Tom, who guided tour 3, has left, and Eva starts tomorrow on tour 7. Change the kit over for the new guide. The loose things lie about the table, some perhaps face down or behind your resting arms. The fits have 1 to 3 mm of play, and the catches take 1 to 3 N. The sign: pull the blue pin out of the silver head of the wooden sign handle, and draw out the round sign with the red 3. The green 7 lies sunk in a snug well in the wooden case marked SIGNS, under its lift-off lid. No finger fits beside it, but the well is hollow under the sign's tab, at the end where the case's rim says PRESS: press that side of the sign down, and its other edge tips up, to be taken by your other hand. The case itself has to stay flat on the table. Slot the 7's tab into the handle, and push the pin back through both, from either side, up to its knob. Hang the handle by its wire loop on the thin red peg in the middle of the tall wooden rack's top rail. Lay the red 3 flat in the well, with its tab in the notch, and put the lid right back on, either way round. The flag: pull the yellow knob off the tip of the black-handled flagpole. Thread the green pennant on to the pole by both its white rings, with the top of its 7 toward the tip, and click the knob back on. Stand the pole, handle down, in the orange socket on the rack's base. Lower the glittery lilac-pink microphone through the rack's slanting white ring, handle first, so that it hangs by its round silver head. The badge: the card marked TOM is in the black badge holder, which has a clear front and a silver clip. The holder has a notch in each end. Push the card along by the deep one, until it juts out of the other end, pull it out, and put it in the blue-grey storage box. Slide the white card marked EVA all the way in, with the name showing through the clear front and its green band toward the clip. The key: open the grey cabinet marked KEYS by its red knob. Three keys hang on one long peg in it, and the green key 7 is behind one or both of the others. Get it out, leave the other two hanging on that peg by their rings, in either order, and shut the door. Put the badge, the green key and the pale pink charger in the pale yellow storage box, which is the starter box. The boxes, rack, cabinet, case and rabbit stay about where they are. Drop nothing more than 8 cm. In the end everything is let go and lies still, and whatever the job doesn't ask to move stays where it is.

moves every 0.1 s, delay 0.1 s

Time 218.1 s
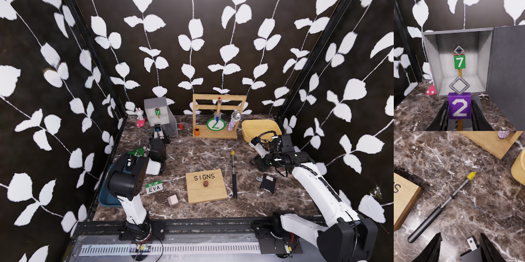C550 R573678353465582545580501560046 L447675396479510597598508521028

L490600417420497494490
L489605402412495491490
L495573422424494486490
L500539443437492481490
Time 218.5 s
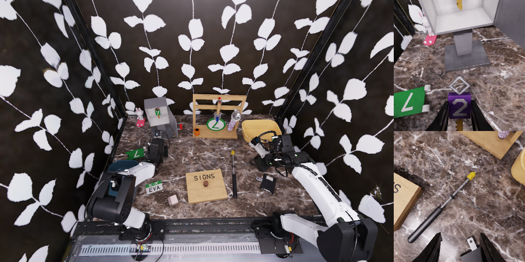C550 R573678353465582545580501560046 L447698380481565574598512514028

L504521462443489481490
L507519475446488483490
L507527496455490487490
L506526514465491489490
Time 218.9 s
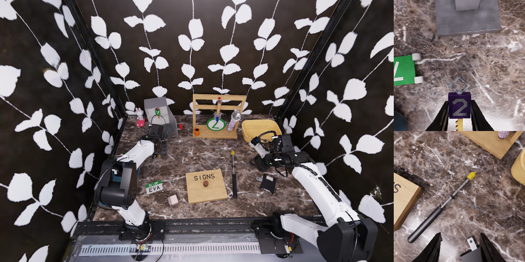C550 R573678353465582545580501560046 L448702380491593535598502520028

L503529527483493493490
L501531533497495496490
L500529514500497499490
L499523507500498500490
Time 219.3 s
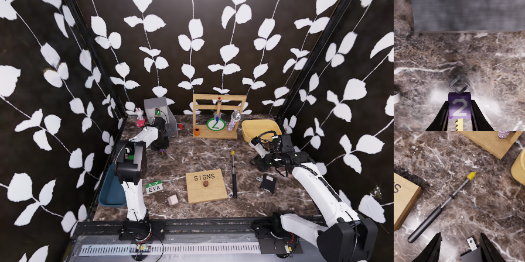C550 R573678353465582545580501560046 L449714389496597522597499525028

L498512500499499501490
L498507495497499501490
L497504494497499501490
L498504494497499501490
